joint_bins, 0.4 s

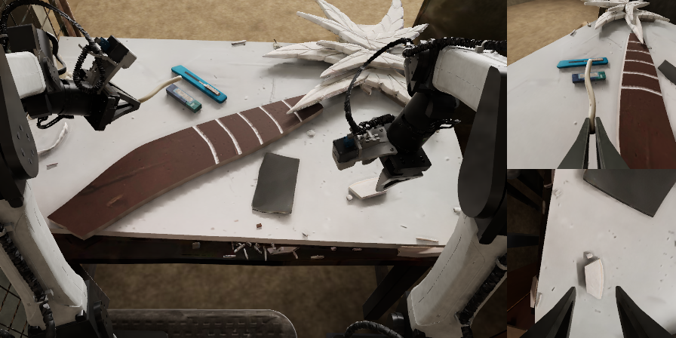R joints -5 103 69 -62 -14 -113, 296 -208 55, -7 24 -97, 96 29 0, 53. L joints 18 110 69 -27 48 55, 423 228 71, 47 -63 -62, -75 -65 8, 8. Camera -117 4 692, 54 0 -84, 2 -100 2

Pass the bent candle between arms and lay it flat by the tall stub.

128 128 128 128 128 128 147 129 131 123 170 95 73 0
